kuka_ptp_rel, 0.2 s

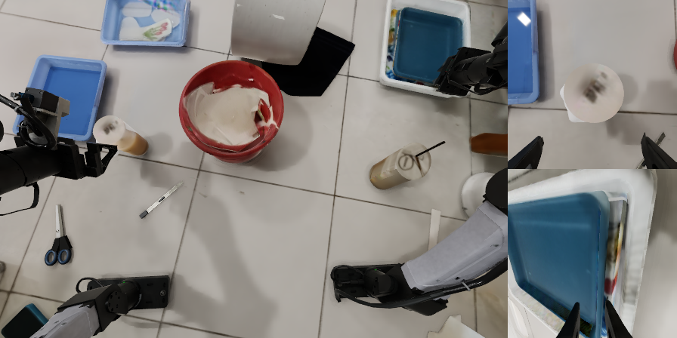R joints -23 138 118 -38 3 83, 546 -555 76, 48 -26 -84, -81 23 -53, 22. L joints 11 79 58 -39 13 19, 343 339 149, 53 -12 -84, -20 -98 1, 92. Camera 203 -1 557, 19 -3 -98, -4 -100 2

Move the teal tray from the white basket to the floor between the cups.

R: PTP_REL {A1 0.57, A2 1.90, A3 0.36, A4 1.62, A5 1.93, A6 1.60}
R: GRIP(21.7)
